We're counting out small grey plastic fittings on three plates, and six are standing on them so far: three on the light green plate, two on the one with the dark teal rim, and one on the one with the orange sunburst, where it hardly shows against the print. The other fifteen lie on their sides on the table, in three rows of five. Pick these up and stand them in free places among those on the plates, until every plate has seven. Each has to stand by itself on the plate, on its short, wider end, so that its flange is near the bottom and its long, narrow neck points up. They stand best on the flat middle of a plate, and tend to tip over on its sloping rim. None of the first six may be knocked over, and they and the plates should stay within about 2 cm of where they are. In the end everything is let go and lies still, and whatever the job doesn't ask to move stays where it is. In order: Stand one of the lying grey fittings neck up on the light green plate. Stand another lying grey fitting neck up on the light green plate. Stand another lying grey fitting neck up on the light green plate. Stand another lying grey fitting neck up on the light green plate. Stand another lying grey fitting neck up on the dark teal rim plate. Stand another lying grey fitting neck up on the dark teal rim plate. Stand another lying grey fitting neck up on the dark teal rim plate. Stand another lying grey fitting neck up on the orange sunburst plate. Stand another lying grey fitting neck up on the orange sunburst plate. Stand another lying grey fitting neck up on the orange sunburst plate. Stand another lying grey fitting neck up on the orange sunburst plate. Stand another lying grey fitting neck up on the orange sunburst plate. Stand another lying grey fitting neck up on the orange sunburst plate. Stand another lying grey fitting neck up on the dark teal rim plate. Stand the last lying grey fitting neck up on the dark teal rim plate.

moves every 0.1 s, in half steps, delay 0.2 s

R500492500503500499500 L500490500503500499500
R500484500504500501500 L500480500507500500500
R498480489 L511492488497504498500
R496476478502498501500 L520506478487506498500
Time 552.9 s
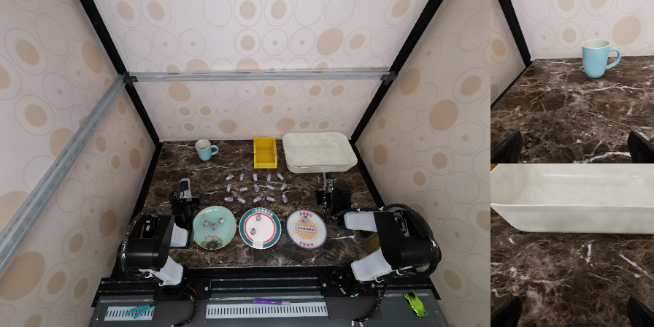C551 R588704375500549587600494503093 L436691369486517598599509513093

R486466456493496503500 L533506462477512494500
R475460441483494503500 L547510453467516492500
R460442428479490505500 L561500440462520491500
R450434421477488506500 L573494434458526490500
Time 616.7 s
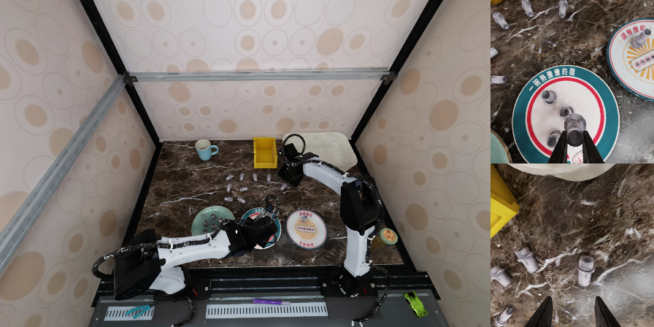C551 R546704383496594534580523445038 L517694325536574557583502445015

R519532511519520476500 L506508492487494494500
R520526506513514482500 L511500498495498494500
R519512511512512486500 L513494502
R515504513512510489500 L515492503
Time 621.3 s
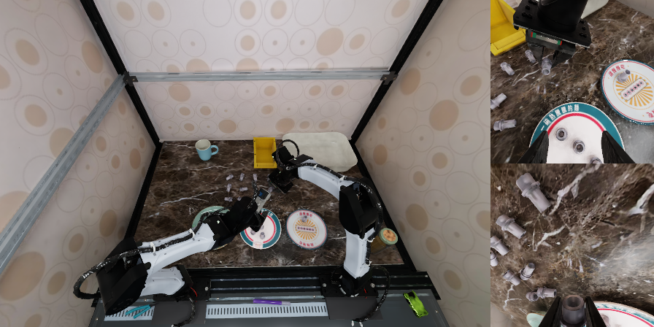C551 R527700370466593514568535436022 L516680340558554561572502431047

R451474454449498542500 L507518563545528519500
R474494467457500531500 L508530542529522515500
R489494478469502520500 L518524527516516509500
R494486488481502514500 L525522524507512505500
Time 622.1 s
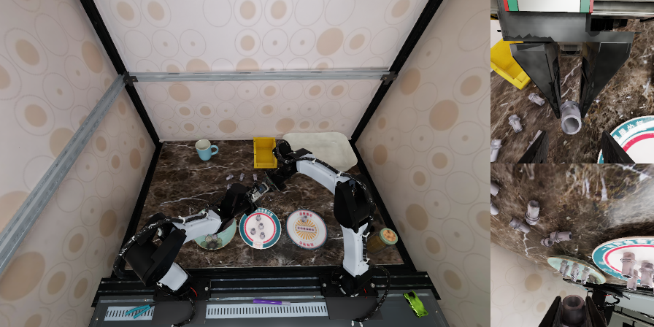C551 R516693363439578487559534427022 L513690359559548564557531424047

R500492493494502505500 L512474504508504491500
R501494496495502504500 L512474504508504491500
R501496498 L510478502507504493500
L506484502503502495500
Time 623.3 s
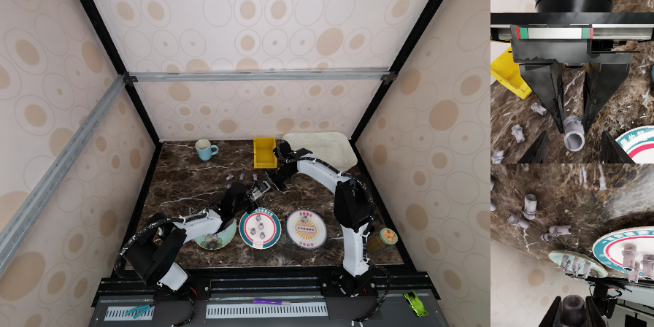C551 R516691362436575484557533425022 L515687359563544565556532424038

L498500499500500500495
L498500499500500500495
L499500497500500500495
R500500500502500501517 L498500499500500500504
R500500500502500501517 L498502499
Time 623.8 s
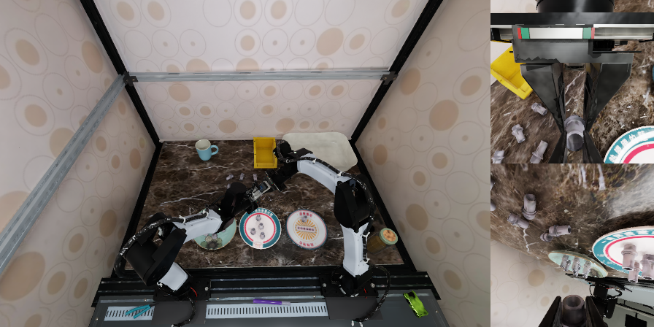C551 R516691362436575484557532424022 L515687360563543565556532424014

R508500503502502501511 L498498496
R515500506500504500500 L497494493
R543500508517496493500 L490498479499504502500
R565500508535486485500 L486508464495506507500
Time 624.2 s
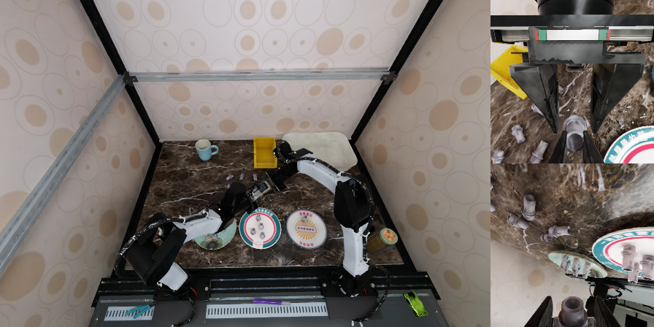C551 R516692362436575484557532424038 L515686360563543565556532424014

R583492492557466474500 L475524441485512514500
R589478484576450468500 L468540427478518524500
R597466470586436460500 L462548418471522531500
R607466462591428453500 L463554413467526533500
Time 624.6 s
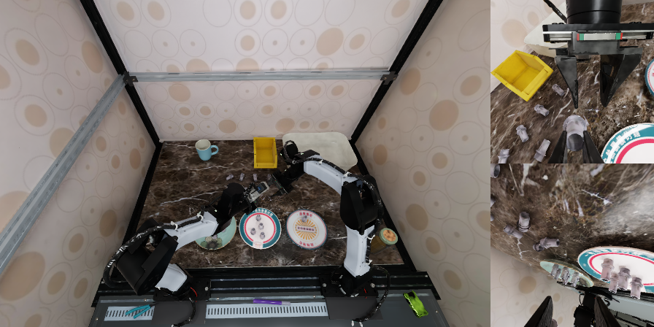C551 R526694361443581490564537432038 L514682356565542564554533423014

R612470458588422447540 L459568411459526538500
R613476457585418440540 L458576413457526538500
R607480455578418437523 L465574424455524537500
R600482450573420436500 L471568433456520532500
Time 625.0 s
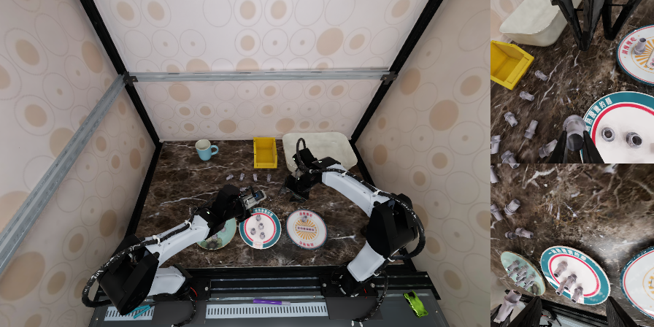C551 R542688352460591508587541474067 L509685345566556551542529414014

R582486459562430443500 L479562449461516529500
R566488468551440450500 L484564460462514527500
R539492486539454461500 L488564472467510523500
R521498495528466471500 L492554480472506519500
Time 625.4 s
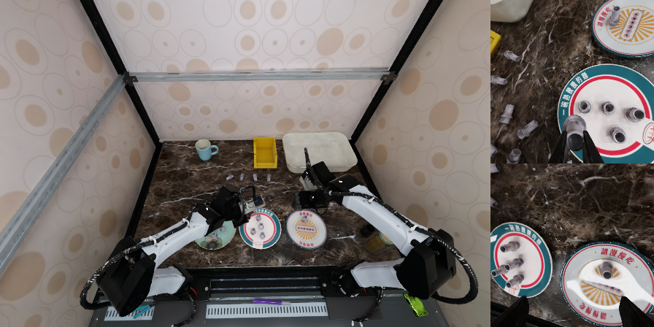C551 R556685341477594527597518519080 L507691338562570536531520407014

R508498506518478481500 L493540483478504514500
R505498511514488487500 L494528484483504510500
R504496512510494492500 L493524485487504508500
R502496511509496494500 L493524485489504509500
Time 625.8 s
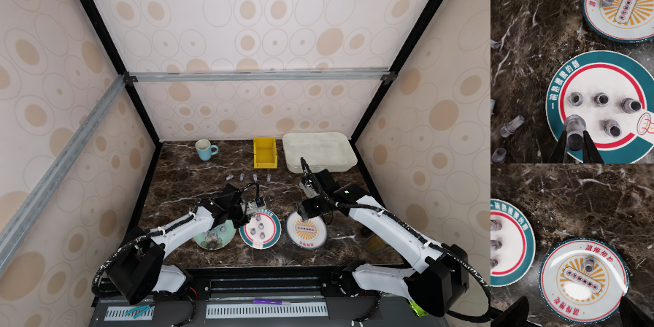C551 R560685337483593533593504536080 L506695337558577528528513405014

R500496510509498497500 L493524485489502509500
R500496510509500497500 L493524485490502508500
R500496510507500497500 L492520487491502506500
R500496507 L495514489494502505500
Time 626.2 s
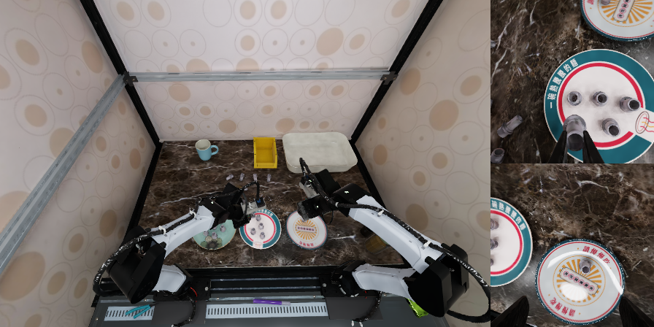C551 R560685338485593534592501538080 L506696337557578526528512405014

R499498504 L497508493
L498504496
hold
L502496501
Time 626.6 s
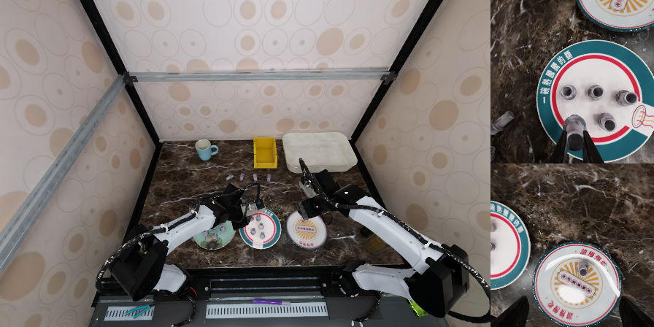C551 R560685339486592537592499538080 L505698335555580523527509404014

L503496502
L503496502
hold
hold
hold
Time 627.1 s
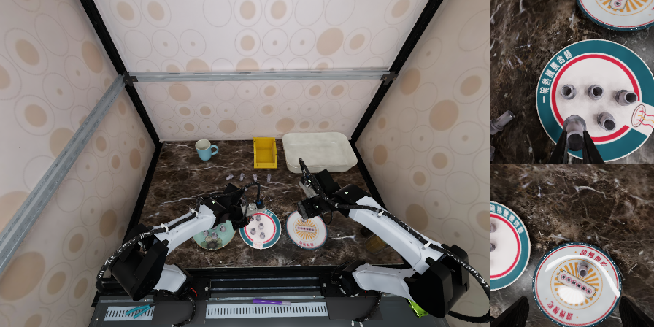C551 R560685339486592537592499538080 L505698335555581523526509404014

L501518503496498502500
L504536505488498506500
L504550505486498510500
L505552506486498510500
L503532502491498506500
L502514504
L502502504
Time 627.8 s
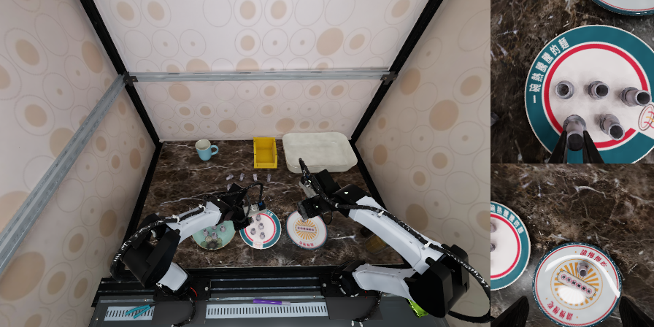C551 R560685339486592537592499538080 L505706336550585516526503404014

L502500504
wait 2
L499512502497498501500
L498522499493498503500
L497524498492500504500
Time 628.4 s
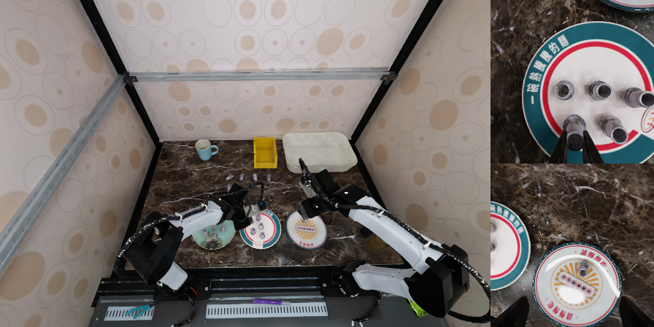C551 R560685339486592537592499538080 L506707336550585516526503404014

L498520496493500503500
L499508497497500501520
L499502497497500501520
L499494497501500498514
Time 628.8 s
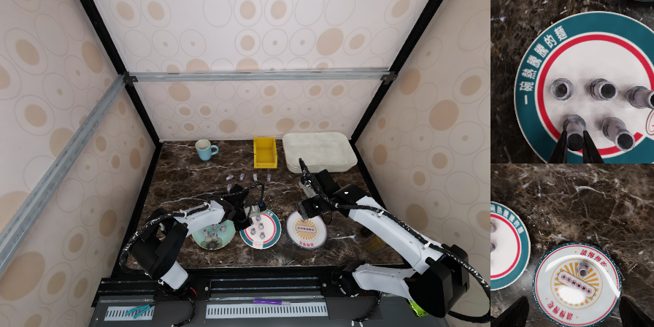C551 R560685339486592537592499538080 L505710336548587514526500404017

L499488497502500497500
L499480497505500496500
L499472497507500493500
L494452498510492490500
L488440499508484488500
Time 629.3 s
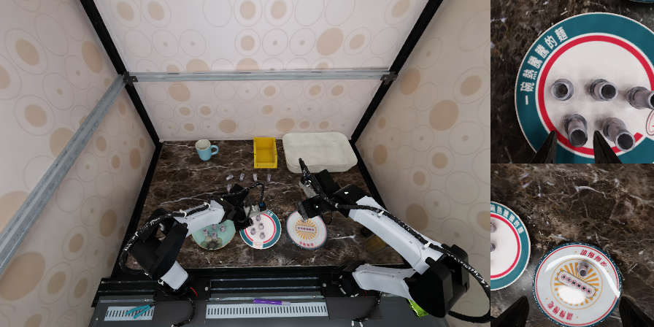C551 R560685339486592537592499538080 L506709336549586514526501404033

L476442510489452488500
L461456521467422492500
L455478537446396494500
L458486546437382496500
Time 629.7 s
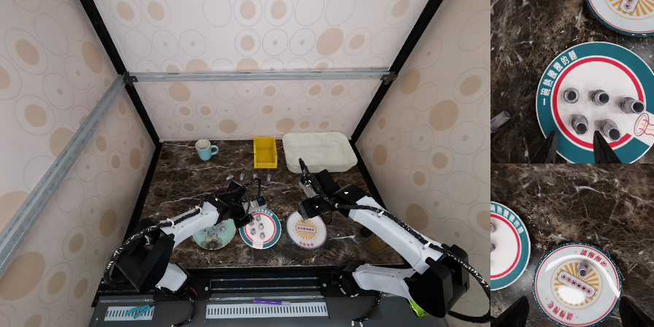C551 R560685339486592537592499538080 L506699338553582522537501407033

L461504546433376498500
L455524540428372501500
L453534536429368504500
L451536536432366507500
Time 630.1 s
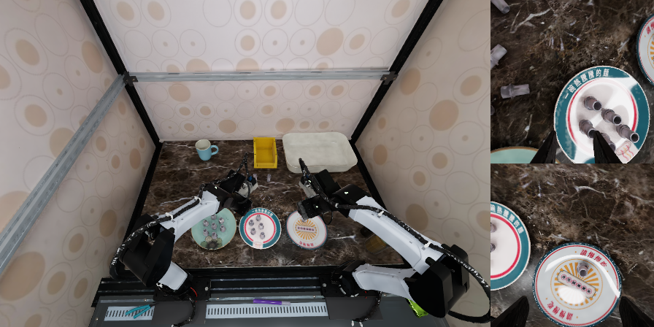C551 R560685339486592537592499538080 L503695347544586527578478442033

L452538535437364510500
L450542533440362512500
L451548532445366516500
L454552531451370517500
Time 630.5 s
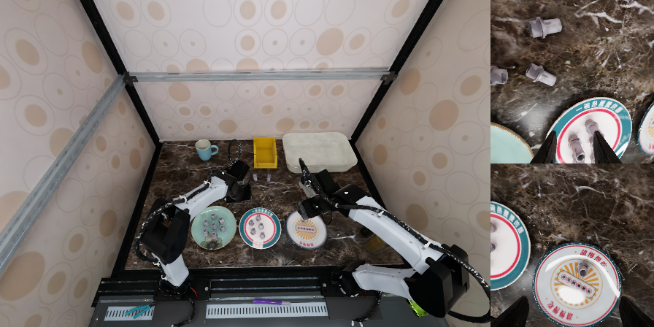C551 R560685339486592537592499538080 L500698356531592523595468499033

L457554524459388520500
L463554515465402522500
L466546503472428519500
L471540497477448518500
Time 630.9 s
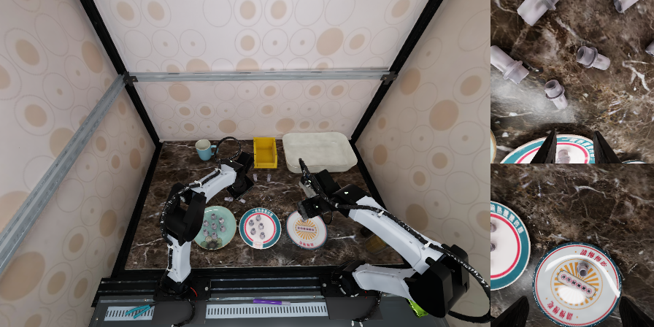C551 R560685339486592537592499538080 L497705366514598515574479564033

L471528485483468515500
L471520482485480514500
L472514478488488514500
L472512481491494513500
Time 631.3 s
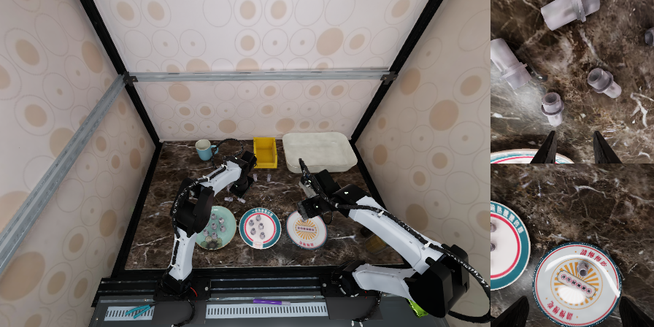C551 R560685339486592537592499538080 L497709369508599511557486581033

L473514479491496513500
L473514479489496512500
L476514481490498510500
L481512485492498509500
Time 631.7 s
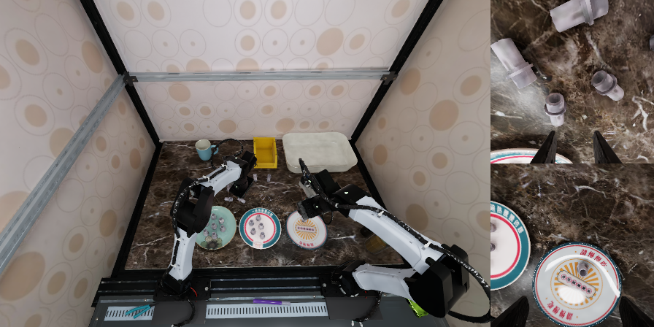C551 R560685339486592537592499538080 L496709368506599510555488583033

L488510489495500507500
L495506494
L498504496
L501504496
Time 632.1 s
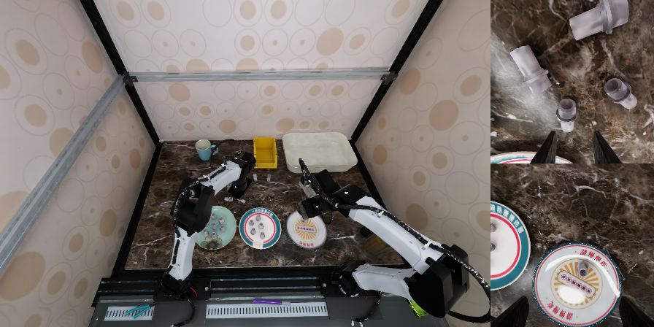C551 R560685339486592537592499538080 L494710367503600508555492583033

L502502497
L501502498
hold
hold
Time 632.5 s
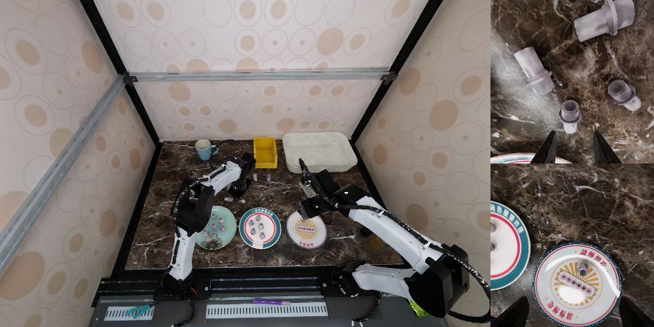C551 R560685339486592537592499538080 L494710366502600507555493584033

L498510499497500501500
L494522498494500501500
L491532499492500504500
L490538498491500503500
L493534500492500504500
L496528502493500503500
